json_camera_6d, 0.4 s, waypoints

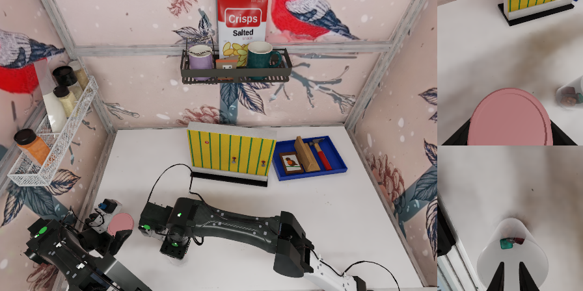R -130 307 772, -20 59 78, 27 -73 62, 17. L -298 245 765, 42 -6 91, 84 41 -36, 74. Camera 888, -1 -65 -76
{"right": {"position": [-0.130, 0.307, 0.772], "rotation": [-0.942, -0.336, 0.013, 0.271, -0.735, 0.622], "gripper": 0.017}, "left": {"position": [-0.298, 0.245, 0.765], "rotation": [0.354, -0.909, -0.220, 0.836, 0.413, -0.361], "gripper": 0.074}}

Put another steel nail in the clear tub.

{"right": {"position": [-0.095, 0.233, 0.759], "rotation": [-0.757, -0.635, -0.153, 0.516, -0.725, 0.457], "gripper": 0.050}, "left": {"position": [-0.297, 0.245, 0.765], "rotation": [0.358, -0.906, -0.224, 0.834, 0.419, -0.359], "gripper": 0.060}}
